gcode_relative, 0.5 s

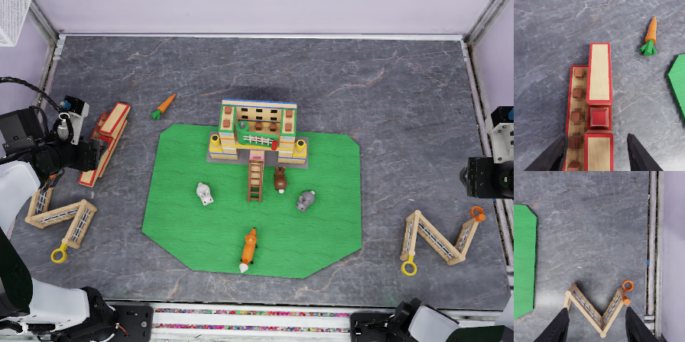R 267 -410 198, 41 0 -91, 0 -100 0, 52. L 381 373 72, 62 -16 -77, -25 -97 0, 56. Camera -1 -28 863, 38 3 -93, 3 -100 -2

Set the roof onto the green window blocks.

T1 G91 G1 X0.0 Y0.0 Z0.0 A0.0 B0.0 C0.0 S53.0
T2 G91 G1 X11.5 Y-1.6 Z-29.0 A-0.3 B0.0 C-0.2 S57.3
